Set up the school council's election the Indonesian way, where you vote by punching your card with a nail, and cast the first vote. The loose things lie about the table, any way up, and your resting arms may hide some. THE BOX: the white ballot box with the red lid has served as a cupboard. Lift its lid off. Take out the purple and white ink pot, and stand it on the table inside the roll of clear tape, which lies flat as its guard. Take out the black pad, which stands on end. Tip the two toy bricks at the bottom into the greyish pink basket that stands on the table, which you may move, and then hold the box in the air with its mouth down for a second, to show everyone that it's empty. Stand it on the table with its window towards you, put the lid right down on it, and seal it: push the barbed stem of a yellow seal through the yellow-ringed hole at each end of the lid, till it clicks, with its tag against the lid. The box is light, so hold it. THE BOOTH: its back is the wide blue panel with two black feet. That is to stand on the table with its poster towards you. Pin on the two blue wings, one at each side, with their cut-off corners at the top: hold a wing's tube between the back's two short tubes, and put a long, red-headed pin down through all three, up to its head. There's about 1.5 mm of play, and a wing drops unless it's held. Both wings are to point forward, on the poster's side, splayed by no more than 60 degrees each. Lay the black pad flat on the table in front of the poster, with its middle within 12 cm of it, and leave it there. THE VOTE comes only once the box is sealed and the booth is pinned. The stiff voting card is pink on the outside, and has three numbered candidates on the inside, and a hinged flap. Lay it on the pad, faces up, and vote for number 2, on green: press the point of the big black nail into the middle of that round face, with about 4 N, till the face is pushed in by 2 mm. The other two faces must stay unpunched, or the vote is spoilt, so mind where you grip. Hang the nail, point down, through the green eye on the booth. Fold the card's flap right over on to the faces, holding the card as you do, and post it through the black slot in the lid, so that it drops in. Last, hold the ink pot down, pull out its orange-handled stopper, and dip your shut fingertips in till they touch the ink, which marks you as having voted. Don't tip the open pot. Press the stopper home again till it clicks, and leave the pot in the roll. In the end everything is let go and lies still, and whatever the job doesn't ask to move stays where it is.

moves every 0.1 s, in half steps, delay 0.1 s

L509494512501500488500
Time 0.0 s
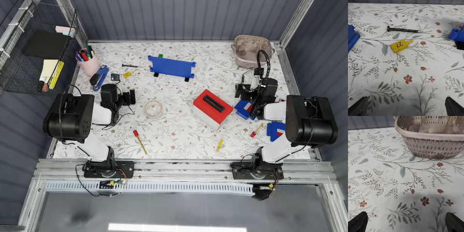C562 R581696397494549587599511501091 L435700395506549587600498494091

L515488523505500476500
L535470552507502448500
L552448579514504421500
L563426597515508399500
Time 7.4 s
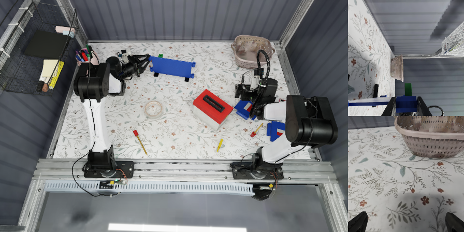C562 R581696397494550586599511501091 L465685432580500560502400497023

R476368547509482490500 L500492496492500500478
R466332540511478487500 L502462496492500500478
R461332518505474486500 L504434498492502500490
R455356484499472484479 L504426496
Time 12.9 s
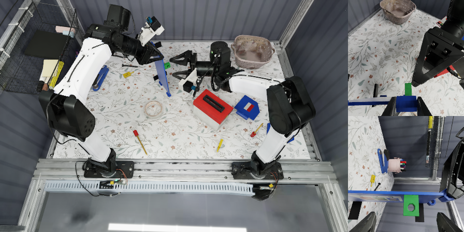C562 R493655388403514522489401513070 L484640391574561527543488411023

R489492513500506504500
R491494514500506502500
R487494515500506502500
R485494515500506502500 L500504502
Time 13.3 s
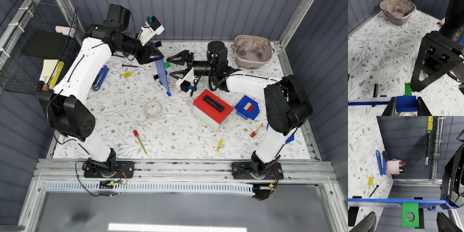C562 R491654388403513521489401512070 L484639391574561528543489410023

R487498513498506502500 L500504502
R489500513498506502500 L500504502
R495498512498506502500
R499494512500506502500 L500504502
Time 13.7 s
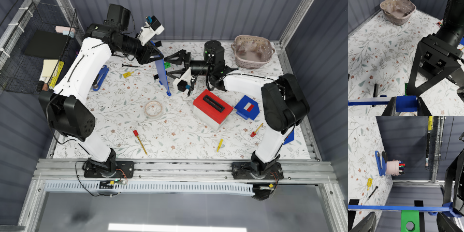C562 R488655389403513521489401513070 L484639391574561528543489410023

R501492510500506504500 L500504502
R503494510500506502500 L502504502
R502496508500506502500
R502496508500506502500
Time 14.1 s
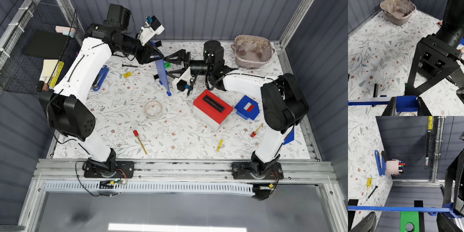C562 R488654389403513521489401512070 L484639391574561528543488410023

R502496508
R502496508
R502496508
R502496508
R500496506
R500496504
hold
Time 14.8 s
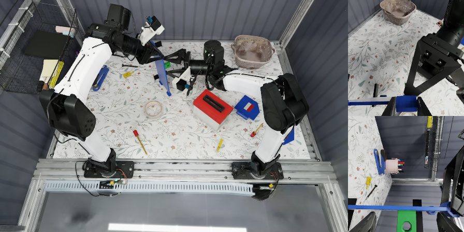C562 R488654390403513522490401512070 L484639391574561527543488410023

hold
R502498502500502502460
R502498502500502502460
R502500502500500502460 L500500500500500500522
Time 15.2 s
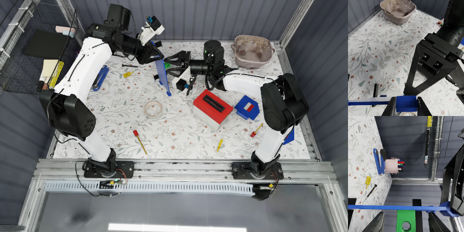C562 R488654390403512523490401512040 L484639391574561527543488410023

R502502502500500500469 L498500500500500500522
R502502500500500500479 L498502498498500500518
R502486500506500504481 L495518490490498503500
R502470500512500505481 L493528486486498505500
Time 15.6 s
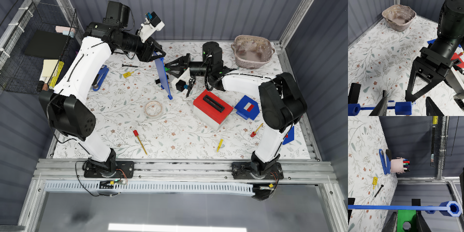C562 R488658390404517523488403519020 L485636393576557530541493409044

R502464500514500507481 L491530486484496505500
R502466500514500507490 L479522481484496507500
R502464498514500507490 L469514476484496507500
R502464498514498507490 L448498467482498507500
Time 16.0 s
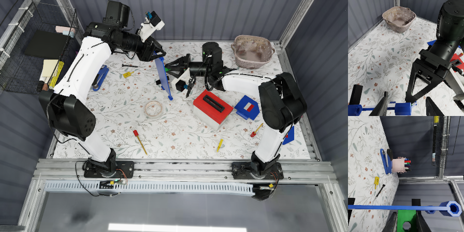C562 R488659390404517523487403520020 L485635393577556531541494409044

R500464498516498507490 L430486458480496507500
R500462498516498507490 L429488452480498507500
R500462498516498509490 L443502447476500507500
R502460506506504508490 L465520448474502507500
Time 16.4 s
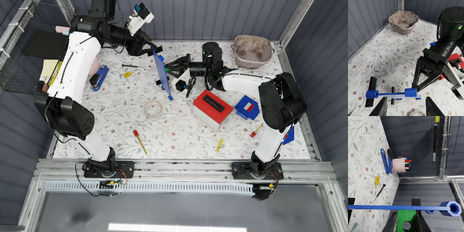C562 R488659390404518523487403520020 L476628393576555534542497410044

R505458512496510508490 L480528453474500505500
R509452528472528509490 L488534461474500505500
R516440541454542510490 L488534465476498505500
R525426551441556513490 L488532467478498505500
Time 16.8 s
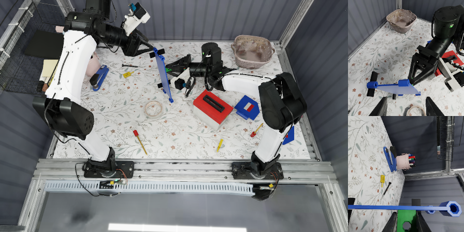C562 R489662392407523528488407534020 L474627391577556532541496409044

R535412554433566517490 L488530469478496505500
R550410545431574522490 L488530469478496505500
R560408537431580526490 L488530469478496505500
R568418533435588529490 L488530469478496505500
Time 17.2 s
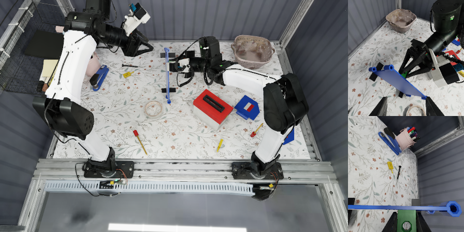C562 R493660400419537545505428569020 L474627391577556532541496409044

R572430530440592533490 L488530469478496505500
R570452534444596535490 L488532469478496505500
R570468540448598537490 L489530473478496505500
R567488549454602538490 L491528480482496505500
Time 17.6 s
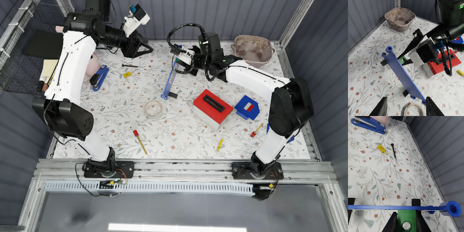C562 R502660403440552561543457579020 L474627389576557530541494409044

R563504557458606538490 L491524486484496505500
R561530559466610540490 L491522488486496505500
R563550557472612539490 L491522488486496505500
R566548545484612537490 L491522488486496505500
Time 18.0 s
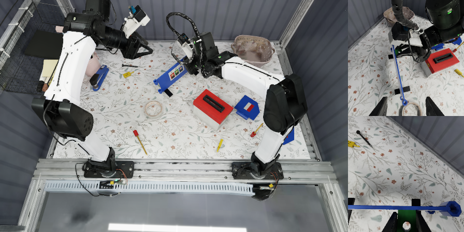C562 R511668410467564569582482555020 L474628388576558530541493409044

R566534543496610536490 L491522488486496505500
R554502539510592532490 L491522490486496505500
R542478536518574529490 L491522490486496505500
R530466529519550519490 L491522490486496505500
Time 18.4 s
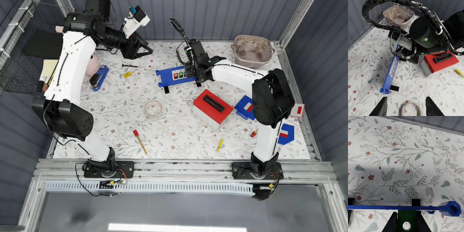C562 R519681414495571571599495513020 L474628388576558529541492409044

R519460523519532515490 L491520490488496505500
R509456522517520511490 L491520490488496505500
R503456520516512509490 L494518492488496503500
R499456520516510507490 L494518494490496503500
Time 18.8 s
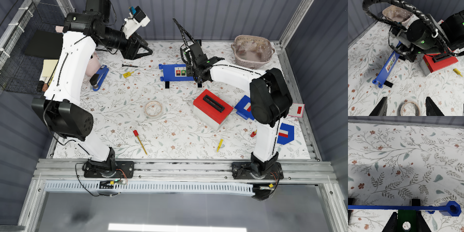C562 R522682415502570572600498498020 L474628388576558529541491409044

R499456520516508507490 L494518494490496503500
R499456520516508507490 L494518494490496503500
R499456520516506507490 L494516494492498502500
R499456520516506507490 L494514494492498502500
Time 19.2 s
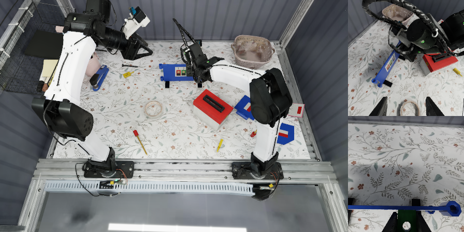C562 R522682415503569572600498497020 L474628388576559528541491409044

R499456520516506507490 L494514494492496502500
R499456520516506507490 L496514494490498503500
R499456520516506507490 L496516494490498503500
R497456520514506507490 L496514494492498502500
R497460518514504507490 L496514494492498502500
R497466514510504505490 L496514494492498502500
R498476508508502506490 L496514496492498502500
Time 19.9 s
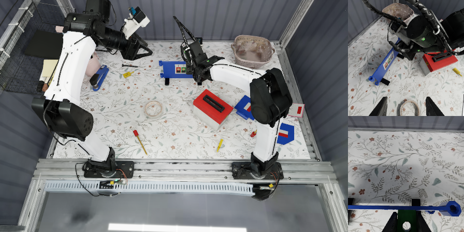C562 R522680416504567574600499495020 L474629388576559528541491409044

R498478506506502504490 L496514496492498502500
R498480504506502504490 L496514496492498502500
R498480504506502504490 L496514496492498502500
R498480504506500504490 L496514496492498502500
R498480504504500504490 L496512496492498502500
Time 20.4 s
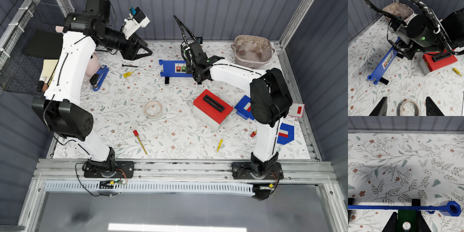C562 R522679417504566575600500494020 L474629387576559528541490409044

R496480504504500504490 L496512498494498502500
R498480504504500504490 L496510500
R498480504504500504490 L498508500
R498482504 L498508502
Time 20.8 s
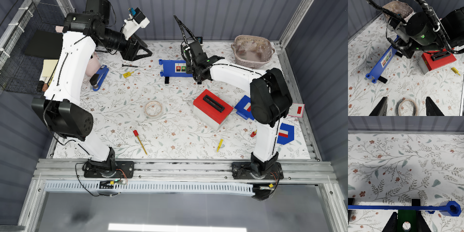C562 R522679417504566575600500494020 L473629387576560527541489410044

R498482504 L498508502
R496490504 L498508502
R496498504504500502490 L498508502
R496508504 L498508502
R496516502 L498508502
R496524500502500498490 L498508502
R498532498 L498508502
R500538496 L500506502
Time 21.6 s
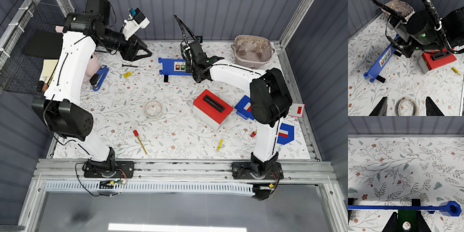C562 R521678418504564577600501494020 L473630387575560527542489410044

R502540494
R504538494
R504534496
R502530496
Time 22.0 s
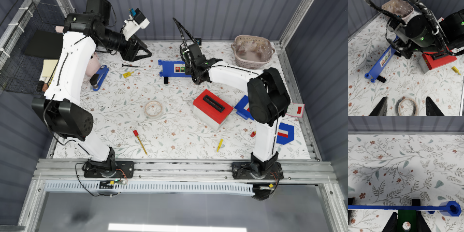C562 R521681418504565576600500494020 L473630387575560527542489410044

R502526496
R502522496
R504522496
R504522494
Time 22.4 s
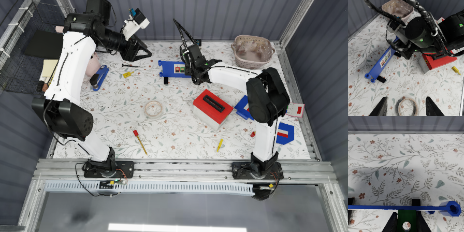C562 R521682418504564577600501494020 L473630387575560527542489410044

R504522494
R504522494
R504522494
R504522494
R504522494
R504522494
R504520494
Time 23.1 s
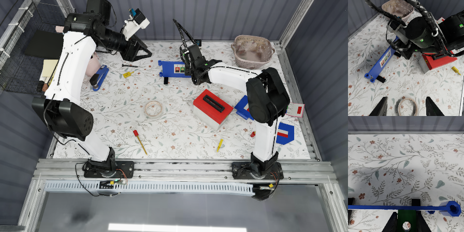C562 R521683418504564577600501494020 L473630387575561527542488410044

R502512496
R502512496
R502512496
R502512496
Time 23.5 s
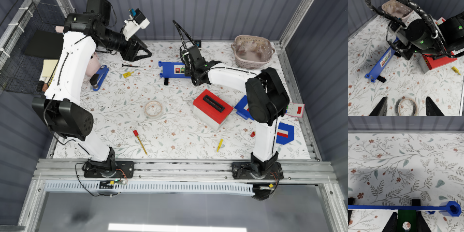C562 R521683418505564577600500494020 L473630387575561527542488410044

R502512496
R502512496
R502512496
R502512496
R502512496
R502510496
R502510496
